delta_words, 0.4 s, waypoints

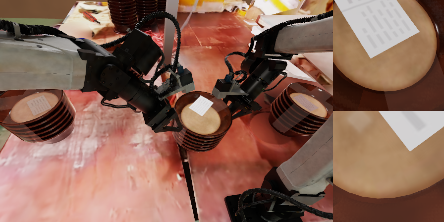R 211 371 288, -50 79 -35, -28 23 93, 27. L 42 330 239, 70 71 0, 27 -27 -92, 65. Camera 465, 5 78 63, 100 -7 0

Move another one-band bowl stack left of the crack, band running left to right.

R left 68 up 10 near 27 tipnear 6 ccw 6 tipleft 6 close 1 L left 14 up 19 near 23 tipaway 5 ccw 9 tipright 5 close 1
